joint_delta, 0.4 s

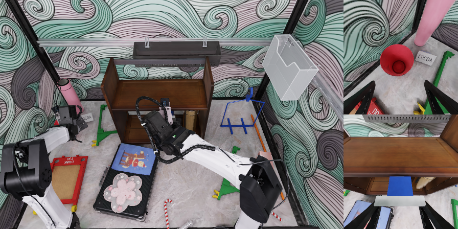R joints 51 98 82 -27 41 31, 373 -30 258, 87 -1 -50, -1 -100 0, 72. L joints 8 105 65 -8 -25 -24, 449 443 117, 54 51 -67, 68 -74 -2, 99. Camera -127 -54 880, 65 0 -76, -1 -100 -1

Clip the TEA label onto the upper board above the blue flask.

R500500500500500500459 L504498515501483488501
